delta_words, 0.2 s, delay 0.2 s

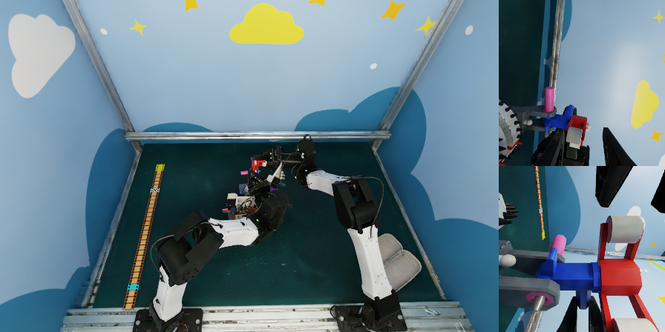R 36 719 615, -100 -3 5, 3 -99 -11, 12. L 19 696 514, -36 5 93, -13 -99 0, 38. Camera 906, 1 78 63, 100 -2 0

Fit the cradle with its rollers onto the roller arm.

R up 1 away 2 cw 1 close 12 L right 3 down 3 away 6 tipaway 1 cw 3 tipleft 2 close 1
